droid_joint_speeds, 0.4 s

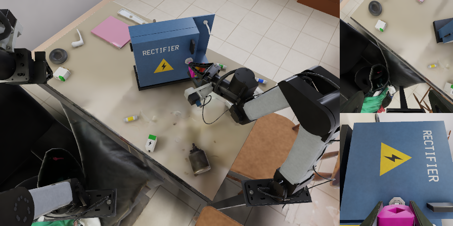R joints 23 110 37 74 -26 -89, 396 -62 144, 65 76 0, 1 -1 100, 39. L joints 13 76 98 -85 5 11, 266 359 304, 46 2 -89, 2 -100 -1, 92. Camera -60 53 693, 46 -5 -88, -6 -100 2

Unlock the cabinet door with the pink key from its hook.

[0.26, -0.07, -0.11, 0.04, 0.76, 0.01, 0.45, 0.00, 0.00, 0.00, 0.00, 0.00, 0.00, 0.00]
